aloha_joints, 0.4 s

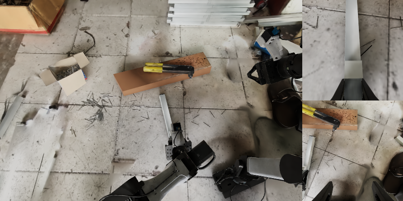R joints -29 81 102 -86 -14 -26, 271 -402 309, 47 1 -88, 0 -100 -2, 63. L joints -76 123 79 -27 -40 -58, 217 -108 24, 68 -8 -72, -17 -99 -4, 24. Camera 70 47 814, 41 -15 -90, -35 -94 0
[-1.320, 2.151, 1.384, -0.476, -0.696, -1.019, 0.26, -0.502, 1.415, 1.782, -1.506, -0.239, -0.446, 0.67]

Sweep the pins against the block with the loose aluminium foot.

[-1.360, 2.376, 1.721, -0.571, -0.663, -0.966, 0.00, -0.502, 1.415, 1.782, -1.506, -0.239, -0.446, 0.68]
